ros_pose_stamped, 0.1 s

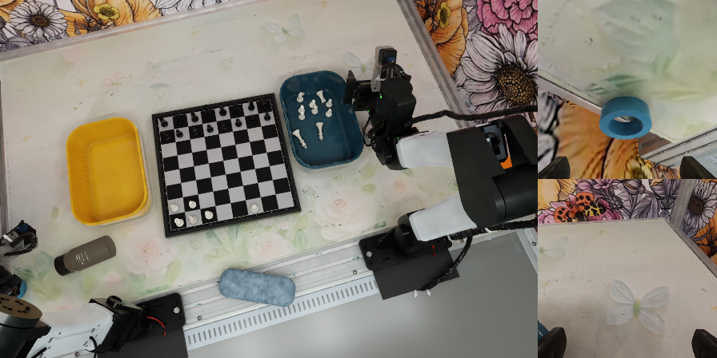R 388 -342 91, 92 -23 -33, -23 -97 4, 92. L 146 542 61, -19 20 -96, -75 -66 1, 76. Camera -3 14 792, 28 -8 -96, -27 -96 0
right_pose: {position: {x: 0.3884, y: -0.3421, z: 0.0911}, orientation: {x: 0.811, y: -0.083, z: 0.574, w: 0.082}}
right_gripper: {position: 0.0922}
left_pose: {position: {x: 0.1459, y: 0.5415, z: 0.0607}, orientation: {x: -0.901, y: 0.411, z: 0.127, w: 0.052}}
left_gripper: {position: 0.0759}

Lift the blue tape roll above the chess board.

right_pose: {position: {x: 0.3884, y: -0.3421, z: 0.0912}, orientation: {x: 0.811, y: -0.083, z: 0.574, w: 0.082}}
left_pose: {position: {x: 0.1412, y: 0.5481, z: 0.0332}, orientation: {x: -0.901, y: 0.411, z: 0.127, w: 0.052}}
left_gripper: {position: 0.0756}
